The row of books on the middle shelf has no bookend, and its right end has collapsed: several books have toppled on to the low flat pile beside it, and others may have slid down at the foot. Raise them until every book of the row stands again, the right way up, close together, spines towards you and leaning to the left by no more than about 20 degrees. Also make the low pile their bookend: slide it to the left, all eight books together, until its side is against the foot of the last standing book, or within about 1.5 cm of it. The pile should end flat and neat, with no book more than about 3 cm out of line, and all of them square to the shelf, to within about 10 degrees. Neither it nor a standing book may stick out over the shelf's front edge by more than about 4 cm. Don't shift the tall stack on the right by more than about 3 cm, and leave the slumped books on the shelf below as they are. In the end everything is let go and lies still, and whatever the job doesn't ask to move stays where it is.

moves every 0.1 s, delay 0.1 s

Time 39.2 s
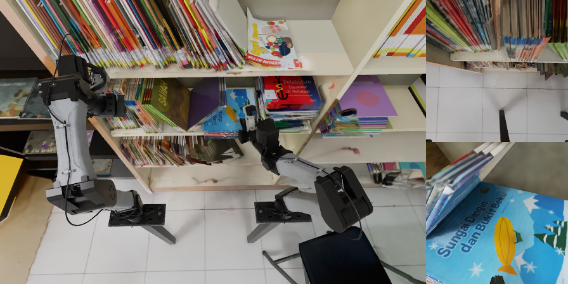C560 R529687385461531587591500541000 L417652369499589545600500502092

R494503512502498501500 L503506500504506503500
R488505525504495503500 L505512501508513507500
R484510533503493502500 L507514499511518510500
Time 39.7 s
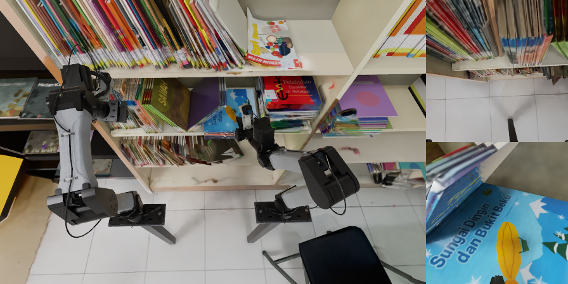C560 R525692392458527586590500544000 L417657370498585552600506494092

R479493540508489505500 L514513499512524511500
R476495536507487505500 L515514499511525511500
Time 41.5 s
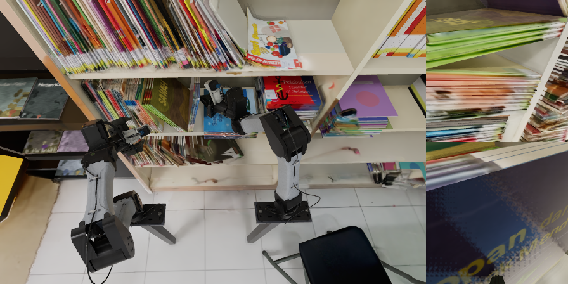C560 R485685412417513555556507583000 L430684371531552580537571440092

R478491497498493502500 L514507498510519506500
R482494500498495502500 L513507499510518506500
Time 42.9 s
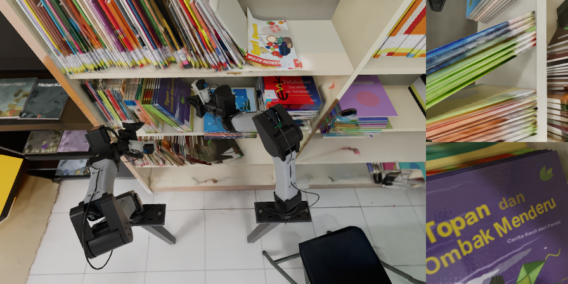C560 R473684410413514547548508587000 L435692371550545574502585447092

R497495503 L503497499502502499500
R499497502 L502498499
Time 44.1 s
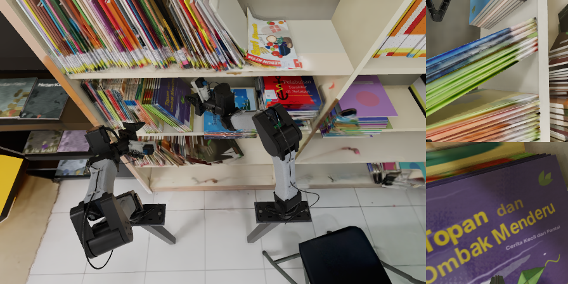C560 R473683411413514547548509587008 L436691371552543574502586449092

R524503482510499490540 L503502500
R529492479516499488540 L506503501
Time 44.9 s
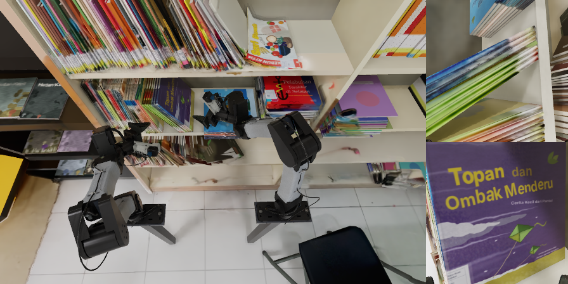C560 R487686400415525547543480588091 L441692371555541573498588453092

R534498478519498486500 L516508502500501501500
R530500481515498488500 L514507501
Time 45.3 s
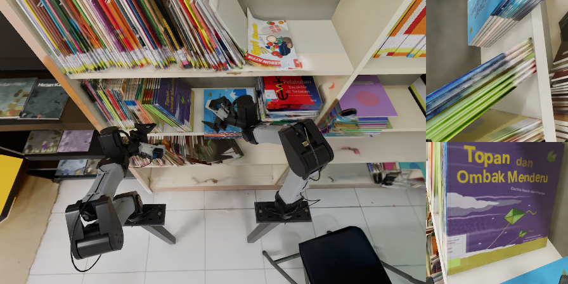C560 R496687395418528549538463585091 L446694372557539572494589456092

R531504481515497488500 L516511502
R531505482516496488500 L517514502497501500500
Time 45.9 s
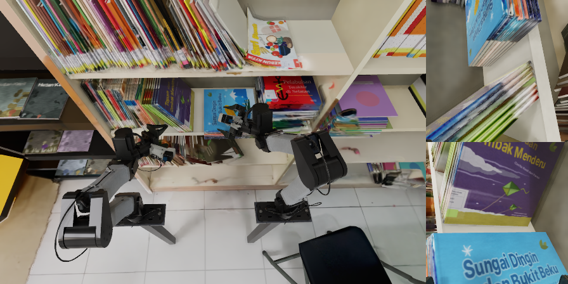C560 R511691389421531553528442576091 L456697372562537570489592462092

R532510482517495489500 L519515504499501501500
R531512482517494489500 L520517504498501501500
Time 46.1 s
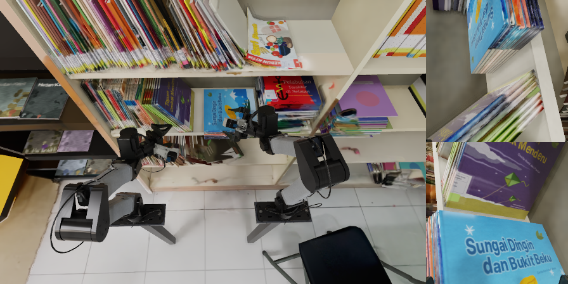C560 R516693388422532554523435573091 L460698373564535569487593465092

R533512483519493488500 L524517504500501502500
R531512484518493489500 L522517504499501502500
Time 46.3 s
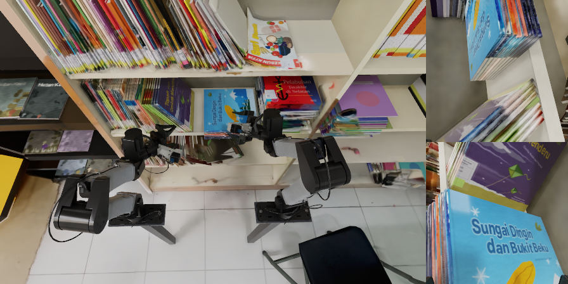C560 R521696386423533554519430569091 L464699374565534568485593467092

R531513483519492489500 L521520505499500501500
R532514482520491488500 L522519508501501500500
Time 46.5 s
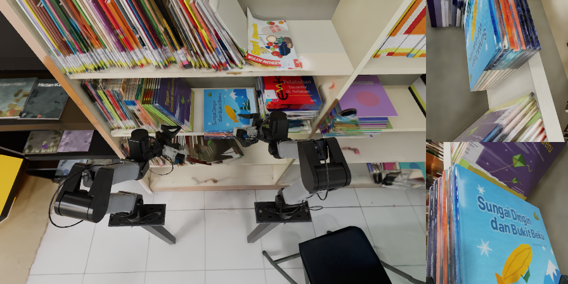C560 R527698385424533556514424564091 L469701374567533566483594470092

R530515481517492489500 L521520507500501500500
R528518481518491488500 L522523508500501500500
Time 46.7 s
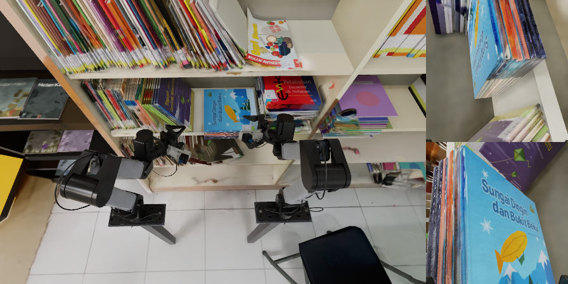C560 R533700385424532557508418557091 L473703376569531566483595474092

R530523481518491488500 L525521511502502499500
R524522483515492490500 L521520510500501499500
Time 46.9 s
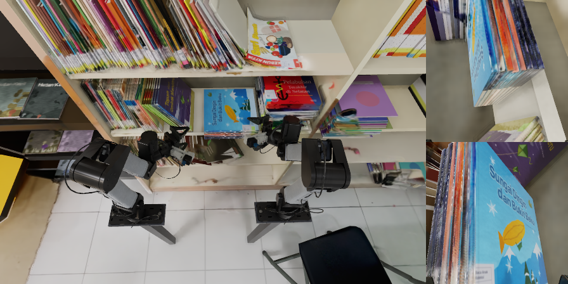C560 R539702384425531558503414550091 L476706376571529565482596477092

R521521487519491490500 L525517515503501498500
R520522492523490491500 L530514520506502497500
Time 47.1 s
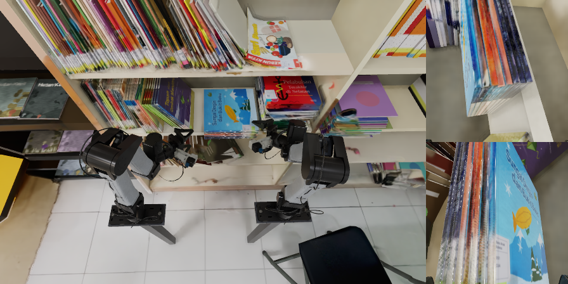C560 R544705383425531558497410544091 L480710377572528563482596479092

R517528498522491493500 L533518522505502497500
R510527499519491495500 L529517521503501498500
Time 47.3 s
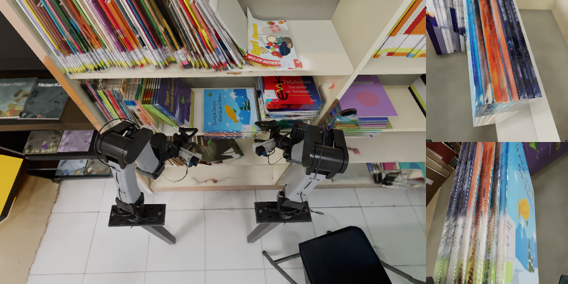C560 R548709384424527560492406532091 L485712380575523562483597484092

R503518498513493497500 L521511517
R496507502510495498500 L517506516501499498500
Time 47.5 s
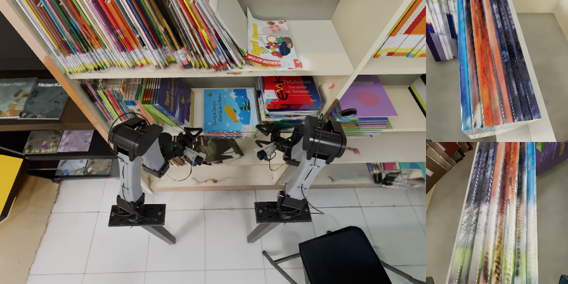C560 R549714385423524559488403523091 L489714382576522561483598486092

R491500505509496498500 L516502515
R489501506506498499500 L516502514
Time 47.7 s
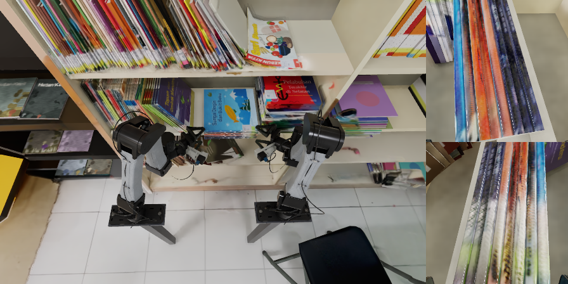C560 R549715387422521559486402516091 L491715384577521561483598488092

R490502502 L512503511
R492502502 L510505510498497499500
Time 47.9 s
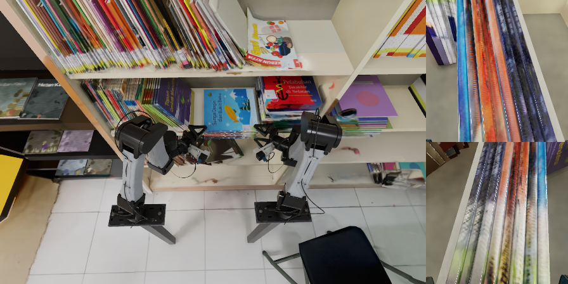C560 R547715388421519558485402512091 L493714385577519561484598490092

R494501503 L509506510498497499500
R493501504 L511505511498498499500
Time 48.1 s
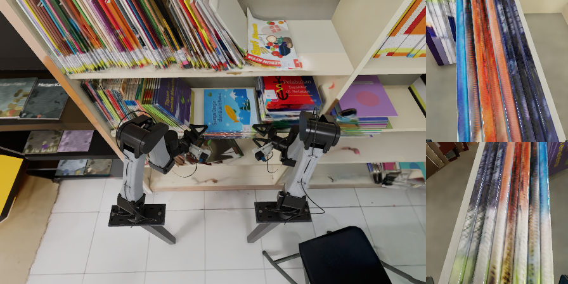C560 R546715388420518557486402512091 L494714386577519561484598490092

R494502504 L511505511498498499500
R494502504 L511505510498498499500
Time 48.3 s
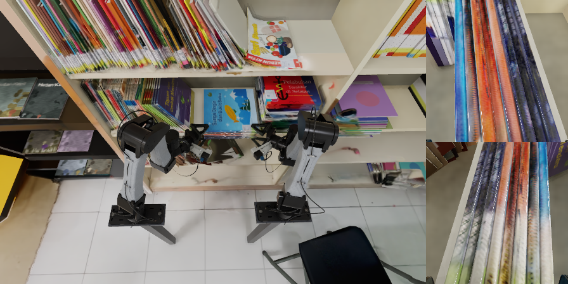C560 R545715389420518557486402512091 L495714387577518561484598490092

R495501504 L510505509498498499500
R497501503 L508506507497497499500
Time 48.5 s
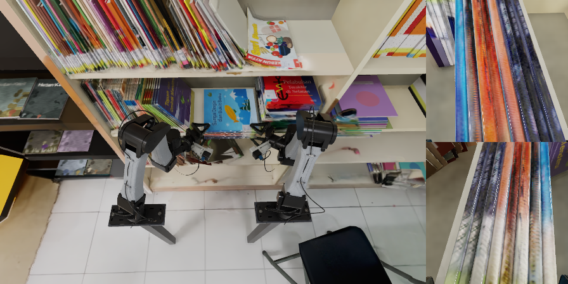C560 R544716390420518557486402512091 L497714388577518561484598491092

L506505506497497499500
L505505505497498499500
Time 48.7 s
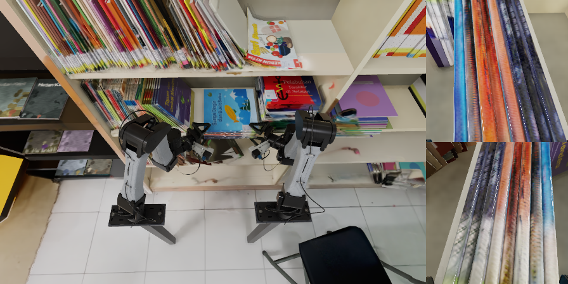C560 R543716390420519557486402512091 L497714388577518561485598490092

L504505506497498499500
L504505505498498499500
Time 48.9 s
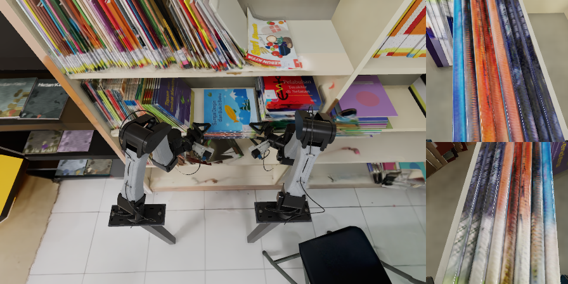C560 R543716390420519558486402512091 L497715388577518561485598490092

L504505505498498499500
R500501497 L503504504
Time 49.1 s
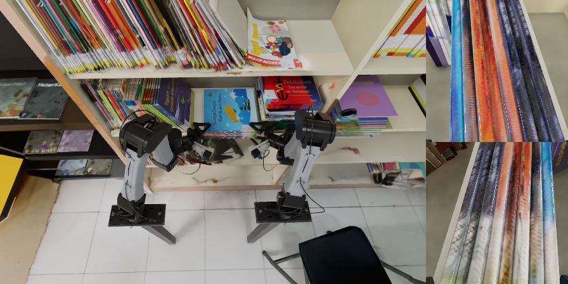C560 R543716391421519558486402512091 L497715389577519562485598489092

R500501497 L502501503
R500501496
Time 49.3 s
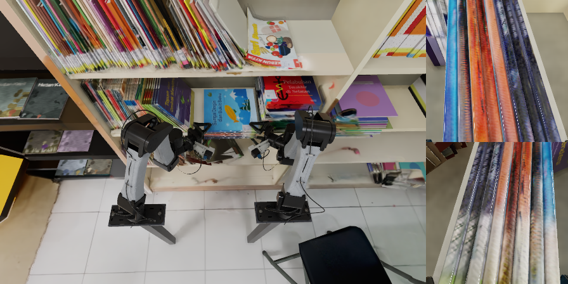C560 R543716391421519559486402512091 L498716390576519562485598489092

R500501497
hold
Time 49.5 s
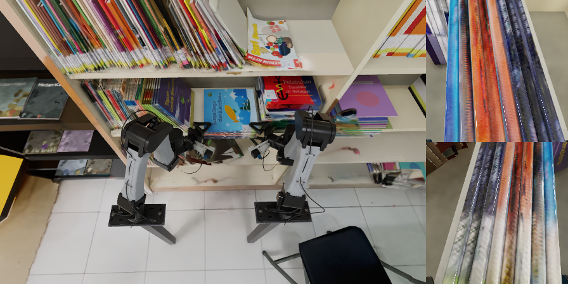C560 R543716390421519559486402513091 L498716390576518562486598488092

hold
hold
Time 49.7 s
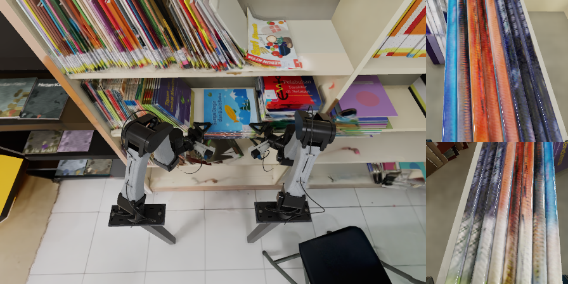C560 R543716390421519558486402513091 L498716390576519562486598488092

hold
R500499500501499500491 L500500499500500500491
R500499500501499500491 L500500499500500500491
R500499500501499500482 L500500500500500500482
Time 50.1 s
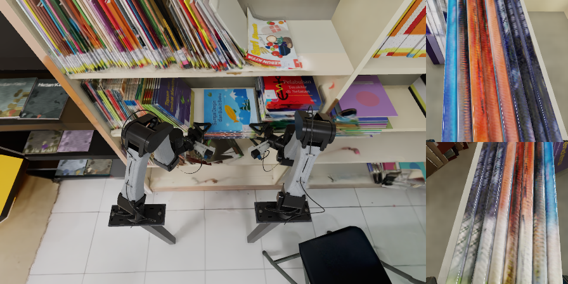C560 R543716390421519558486402513085 L498716390576519562486598488086

R500499500501500500482 L500500500500500500482
R500499500500500500482 L500500500500500500482
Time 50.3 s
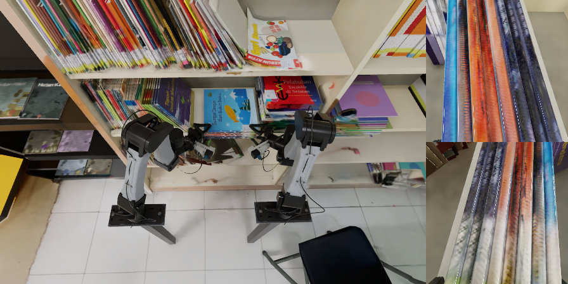C560 R543716390421519559486402512074 L498716390576519562486598488074

R500501500499500500482 L500498500501500500482
R500501500499500500491 L500498500501500500491
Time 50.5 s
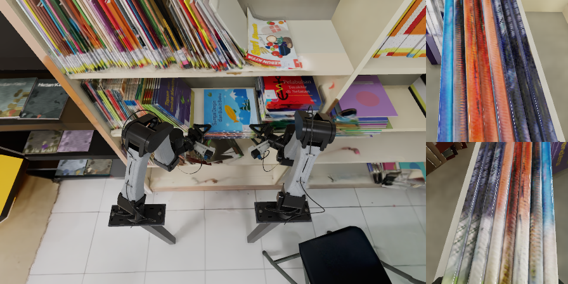C560 R543716390421519559486402512071 L498717390576519562485598487072

R500501500499500500491 L500498500501500500491
R500501500499500500491 L500498500501500500491
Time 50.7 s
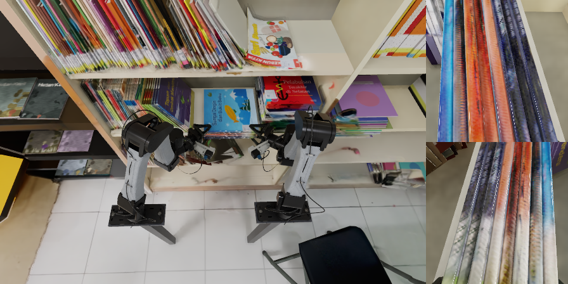C560 R543716390421519559486402512071 L498717390576519562485598487071

L500498500
R495498505501497499490 L495505494498498501490
R491496511504494498490 L491512487495496502490
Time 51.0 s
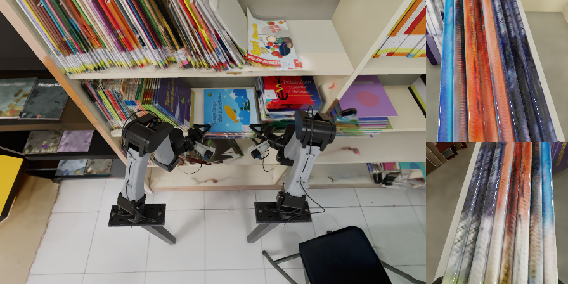C560 R543716390421519558486402512071 L498717390576519562485598487071

R484495512505495498490 L483512489495497502490
R476494513505497498490 L476511491494498501490
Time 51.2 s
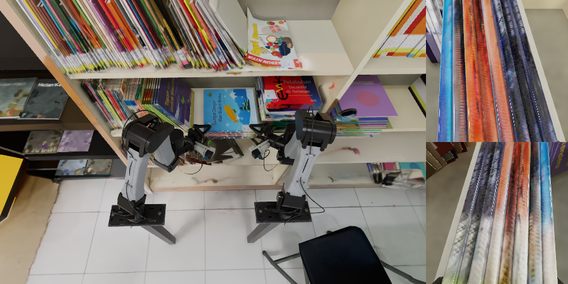C560 R543716390419518556486402512071 L498717390574519564485598488071

R470495514505498498490 L471510492494500500490
R465494515505499498490 L468509493494501500490
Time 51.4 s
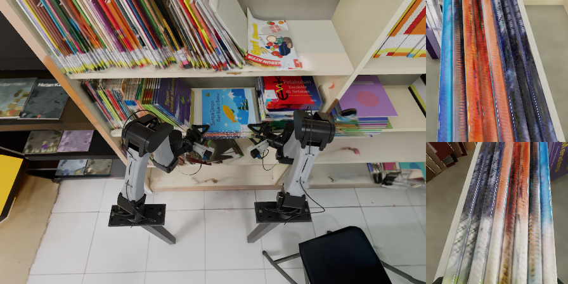C560 R540716391419519555486402513071 L495716390573519565485598488071

R468493517506500498490 L471511490493502500490
R472492518507502498490 L474512487492503500490
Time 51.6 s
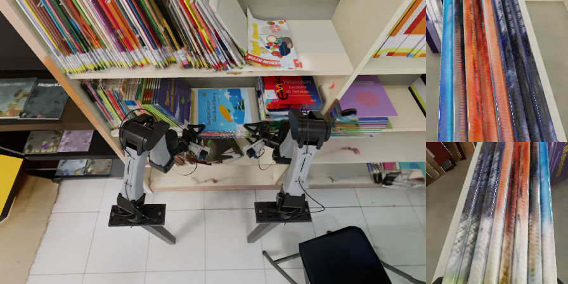C560 R536716391418519554486402513071 L491716390573519566486598488071

R477488525510504498490 L479518478489505501490
R480483531513505498490 L483523469486507501490
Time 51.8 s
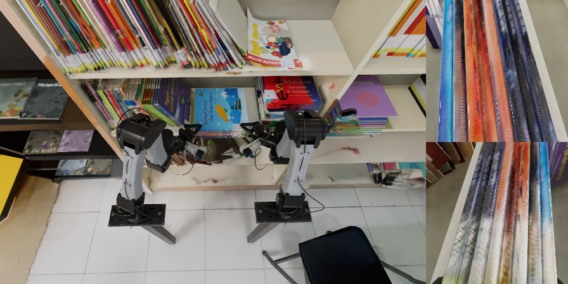C560 R532716391418519554486402513071 L487716391573518566486598488071

R480482531513506498490 L483523468486507500490
R477481532513506498490 L480522467486507500490
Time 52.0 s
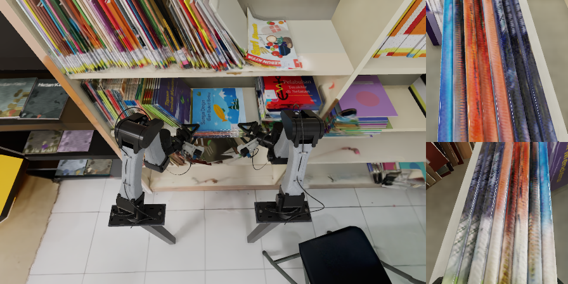C560 R530716392418518554486402512071 L485716391573518566486598488071

R473480532513507498490 L475522467486507500490
R471480531513507499490 L474521467486506499490
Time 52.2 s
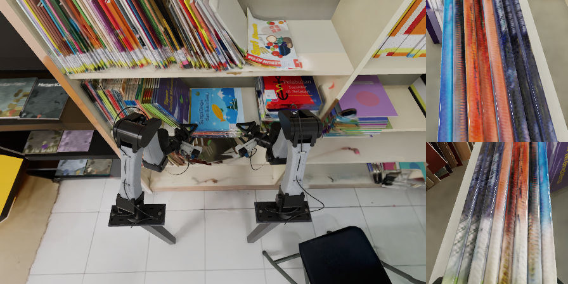C560 R528716392418518554487402512071 L482716391573518565486598489071

R471479531513507499490 L474519467486506499490
R472479531513507499490 L474519468486506499490
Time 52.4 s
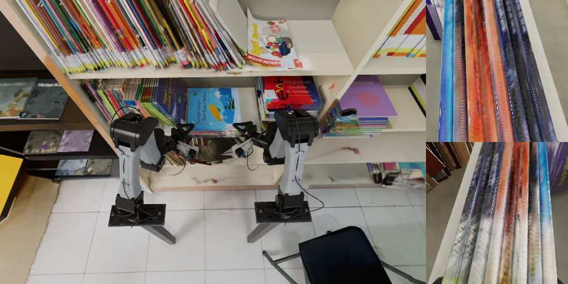C560 R524716392418518555487402512071 L479716391573518566486598489070

R472479530512507500490 L475517469487505498490
R472479530512507500490 L475516469487505498490
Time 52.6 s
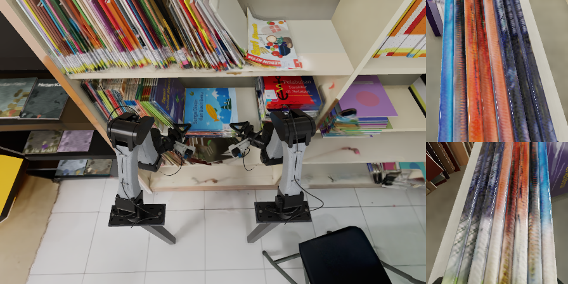C560 R521716392418518555486402512071 L475716391574517565487598489070

R473479530512507500490 L476516470487505498490
R473478530512507500490 L476515470488504498490
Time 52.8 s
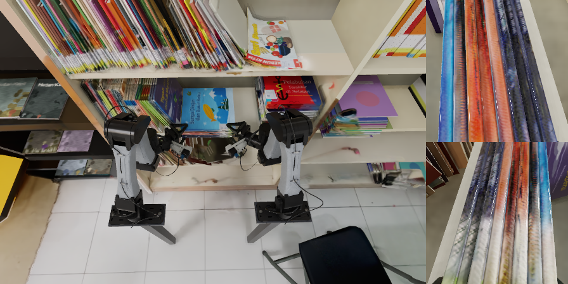C560 R517716392418518555486402512071 L472716391574517565487599489070

R476478529512507501490 L480513471488504498490
R479478529512507501490 L482514471488504498490
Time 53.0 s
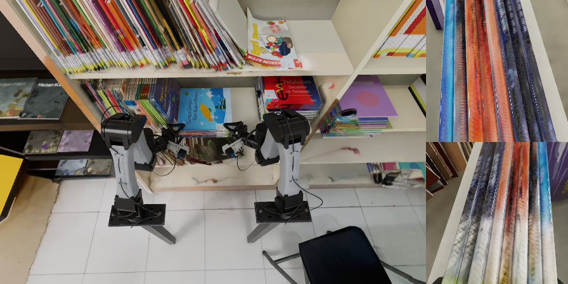C560 R514715392418518555486402512071 L469716391574517565487599489070

R484479529512507501490 L487513471489504497490
R487479529512507501490 L490513471489504497490
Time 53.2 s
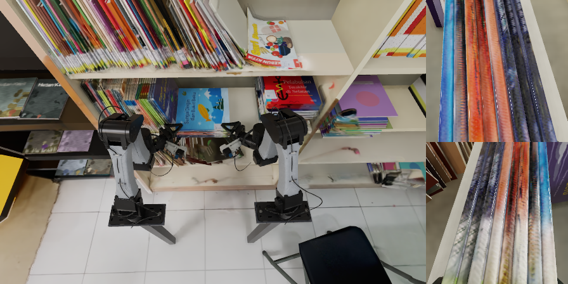C560 R512715392418518555486402512071 L466716391574517566487599489070

R490483523510505500490 L493511476490503498490
R491487518508504500490 L495508481491502498490
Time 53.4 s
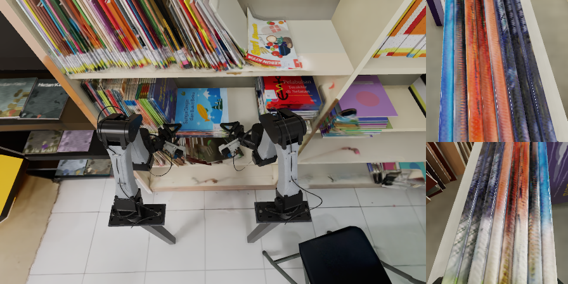C560 R511715392418518555486402512071 L466716391573517566487599489070

R492490514507503499490 L495506484492501499490
R492490514506503499490 L495506484493501499490
R493492512505503499490 L496503487494502499490
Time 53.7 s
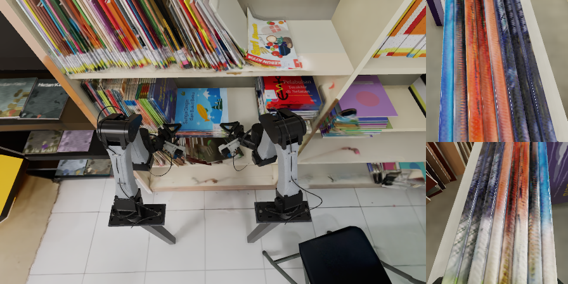C560 R511716392418518555486402512071 L465716391573517566487599489070

R493494510505503499490 L496502488495502499490
R494496507504503499490 L497501490496503499490
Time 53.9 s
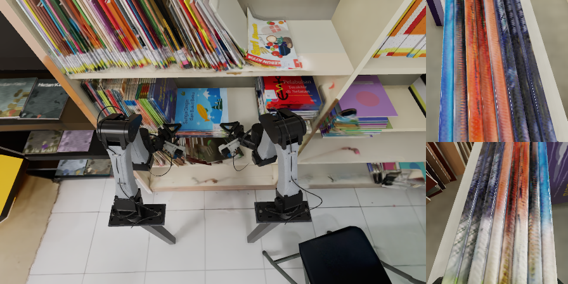C560 R511715392418518555486402512071 L465716391573517566487598489070

R494498505503504498490 L497500492497503499490
R495500503502504498490 L498499493497504499490
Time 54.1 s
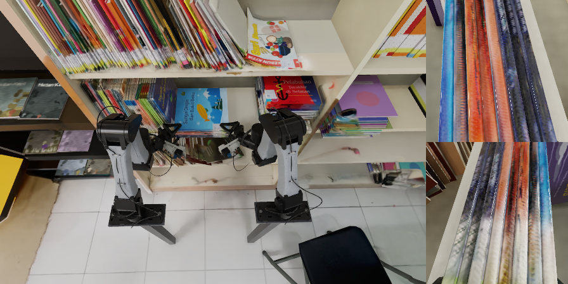C560 R511715392418518555486402512071 L465716391574517565487598489070

R495502501501504498490 L498498494498504500490
R495502501501504498490 L498498494498503500490
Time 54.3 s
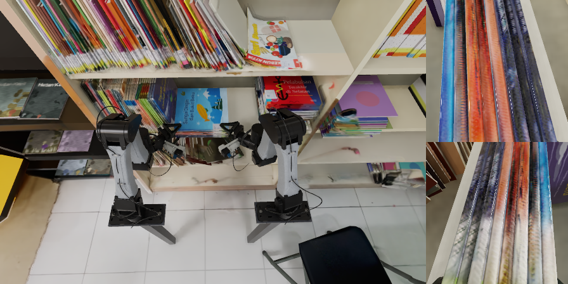C560 R511715392419518555486402512071 L465716391574517565487598489070

R496502501501503498490 L498498494499503500490
R496502501501503498490 L499498493
